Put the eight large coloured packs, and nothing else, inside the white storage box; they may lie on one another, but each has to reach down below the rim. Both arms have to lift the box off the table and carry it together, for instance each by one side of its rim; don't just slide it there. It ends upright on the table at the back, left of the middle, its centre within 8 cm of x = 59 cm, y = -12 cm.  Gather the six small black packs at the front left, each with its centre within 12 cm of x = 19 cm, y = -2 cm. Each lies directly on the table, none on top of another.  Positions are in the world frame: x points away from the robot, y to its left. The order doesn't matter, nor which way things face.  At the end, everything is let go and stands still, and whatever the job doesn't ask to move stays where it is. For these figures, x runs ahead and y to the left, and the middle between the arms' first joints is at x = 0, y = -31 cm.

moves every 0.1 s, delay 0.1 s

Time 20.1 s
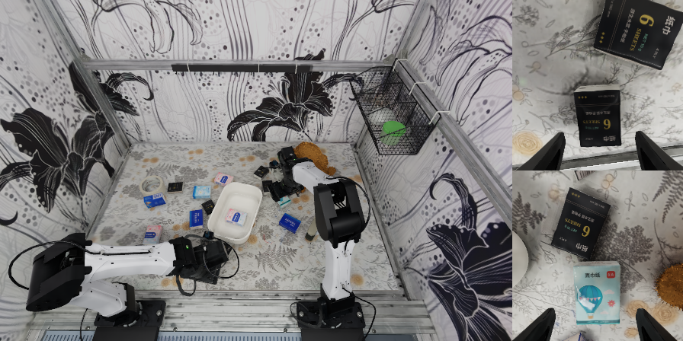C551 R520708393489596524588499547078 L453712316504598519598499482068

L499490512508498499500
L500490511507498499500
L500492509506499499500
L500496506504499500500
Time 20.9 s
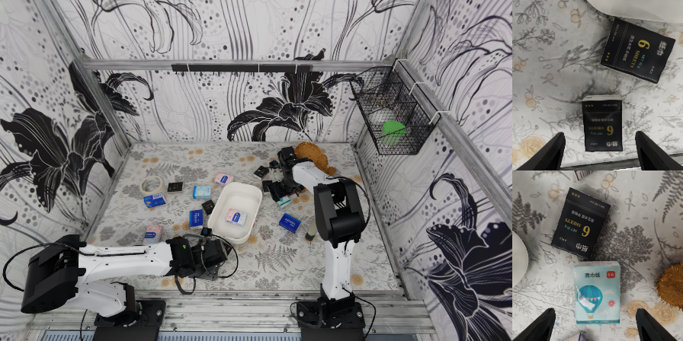C551 R520708393489596524588499547078 L452709319504596527599500484068

hold
L502499499
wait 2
R500501501 L501501500
R500502501 L501502500
R500509501 L502508500
R501517501 L502515501
R501523500 L502521501
R501526501 L499526499
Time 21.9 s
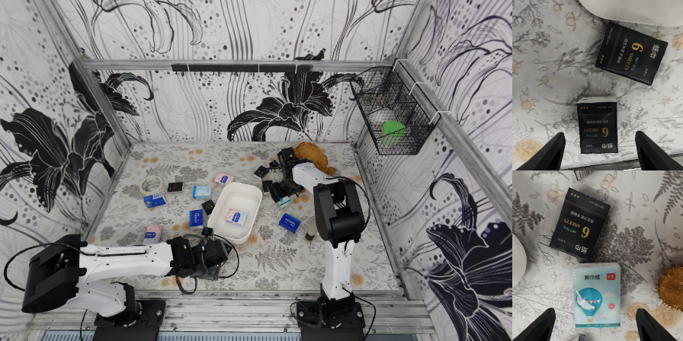C551 R520709393489596525588498547078 L454710320506596528599499484068

R500526502 L497526498
R499527501 L497523498
R499524500 L498519499
R500521500 L497518498
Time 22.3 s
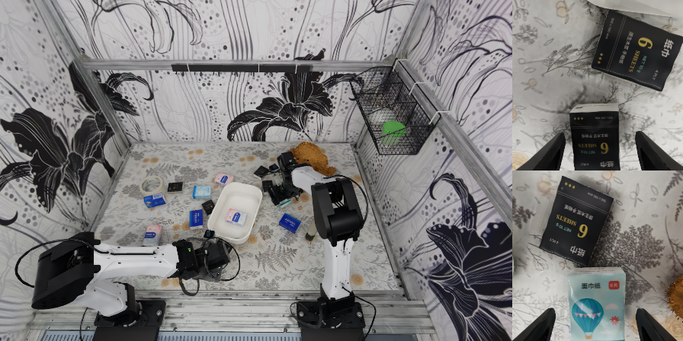C551 R520714393488596526588498547078 L454715320506596528599499484068

R500518501499499500460 L496516498498500501460
R500516500499499500460 L495514497498500502460
R500513499498499500471 L494511497498500502475
R500512497497499499486 L494509497498500502488
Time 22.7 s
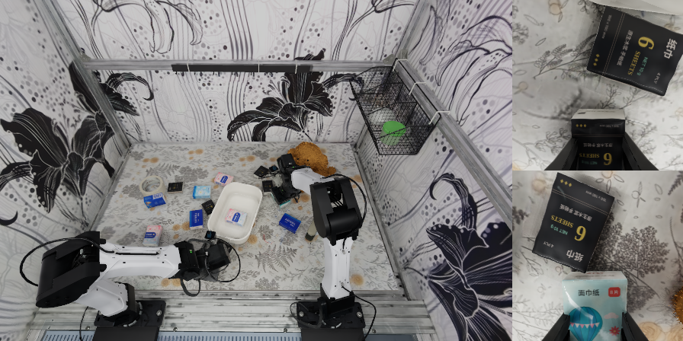C551 R520716394488596527588498547044 L455717320507596528599498484038

R500510497497499499487 L493508497498500502488
R500509497497499499487 L493507496498500503488
R500505497497499499490 L493502496498500503490
R501500497497499499490 L492498496498500503490
R501486497497499499490 L493486497498500502490
R500471497497499499490 L494473497
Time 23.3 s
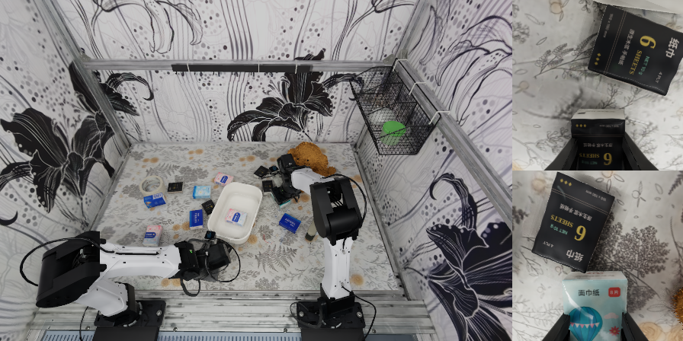C551 R520716393488596526588498547044 L454716320506596527599499484038

R499458498 L497468498
R499448500 L495470497
R500455499 L491484496497500504490
R501468497 L489494495497500505490
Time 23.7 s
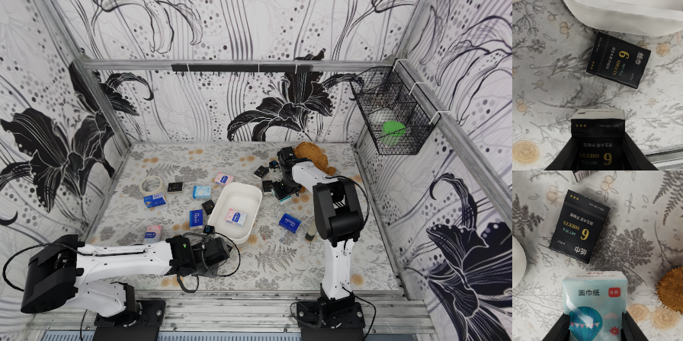C551 R520706394489596525588498547044 L456706321509595529599496484038

R501481494 L491499496497500504490
R501488495 L494500497498500503490
R500488498 L496500498
R500488502 L498500498
